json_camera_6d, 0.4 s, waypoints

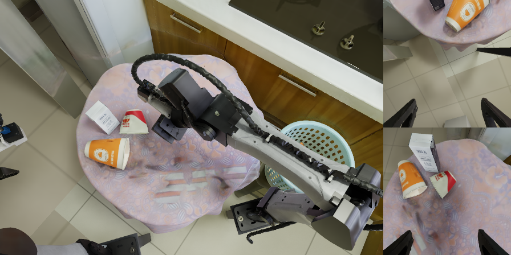R -71 -28 651, -53 -1 85, 49 -82 30, 79. L -442 72 598, 16 13 98, 51 84 -20, 82. Camera 806, 0 -34 -94
{"right": {"position": [-0.071, -0.028, 0.651], "rotation": [-0.693, -0.575, -0.434, 0.491, -0.818, 0.299], "gripper": 0.079}, "left": {"position": [-0.442, 0.072, 0.598], "rotation": [0.844, -0.533, -0.067, 0.512, 0.836, -0.200], "gripper": 0.082}}

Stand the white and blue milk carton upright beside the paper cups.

{"right": {"position": [-0.071, -0.026, 0.653], "rotation": [-0.705, -0.568, -0.424, 0.481, -0.823, 0.303], "gripper": 0.079}, "left": {"position": [-0.443, 0.072, 0.598], "rotation": [0.845, -0.530, -0.068, 0.509, 0.837, -0.200], "gripper": 0.081}}
